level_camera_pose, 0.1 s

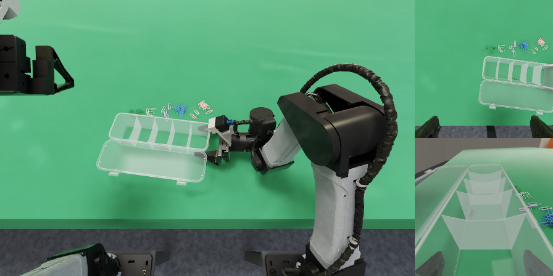R -18 538 271, -98 16 10, 11 1 99, 81. L -267 246 228, 1 87 49, 100 -2 1, 93. Camera 568, 1 89 46, 100 -1 0
R496634318402516510511501599081 L433561307501587549600498501093

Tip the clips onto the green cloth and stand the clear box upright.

R496635318402517510511502599093
